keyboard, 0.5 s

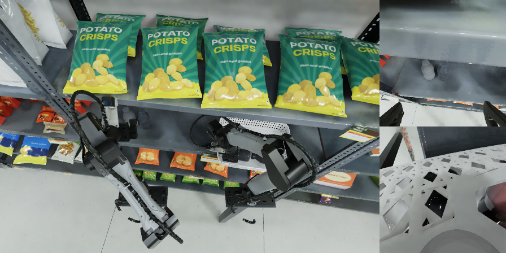R 213 880 374, 38 91 15, 18 -24 95, 69. L -236 606 376, 3 55 84, 100 -2 -2, 93. Camera 928, 0 86 50, 100 0 0

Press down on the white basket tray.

R> f11 w3 k3
